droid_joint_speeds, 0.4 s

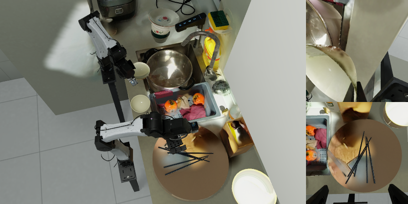R joints -12 76 97 -83 -5 -11, 273 -354 311, 47 -1 -88, -1 -100 1, 95. L joints -64 72 51 -68 -19 11, 135 162 113, 31 12 -94, -91 -24 -33, 6. Camera 80 -708 1440, 9 44 -89, 97 -23 -1

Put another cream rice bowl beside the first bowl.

[0.00, 0.00, 0.00, 0.00, 0.00, 0.00, 0.00, -0.48, 0.37, -0.07, 0.30, 0.01, -0.50, 1.00]
